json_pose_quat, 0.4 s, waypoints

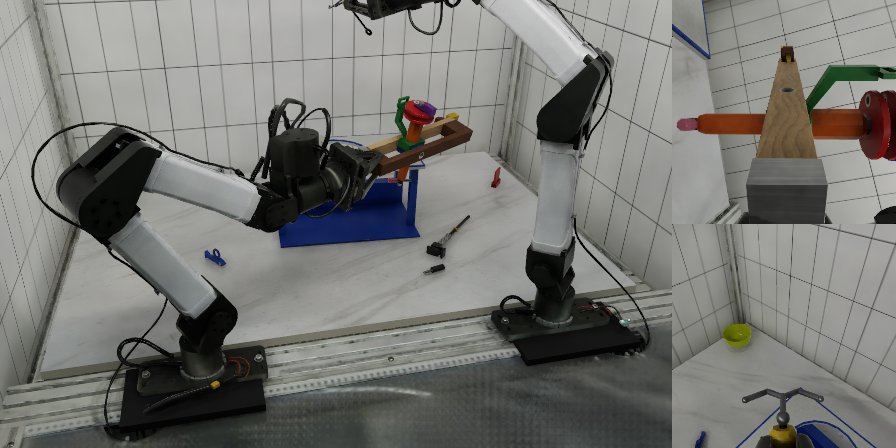R 323 -14 505, 74 62 -28, 65 -76 2, 11. L 175 -21 263, 52 -85 0, -21 -12 97, 24. Camera -759 259 685, 85 -19 -49, -22 -98 0
{"right": {"position": [0.323, -0.014, 0.505], "rotation": [0.198, -0.748, -0.284, -0.566], "gripper": 0.011}, "left": {"position": [0.175, -0.021, 0.263], "rotation": [0.653, 0.698, 0.106, 0.275], "gripper": 0.024}}

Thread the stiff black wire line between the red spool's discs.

{"right": {"position": [0.322, -0.014, 0.440], "rotation": [0.162, -0.795, -0.340, -0.476], "gripper": 0.000}, "left": {"rotation": [0.652, 0.698, 0.106, 0.275], "gripper": 0.000}}
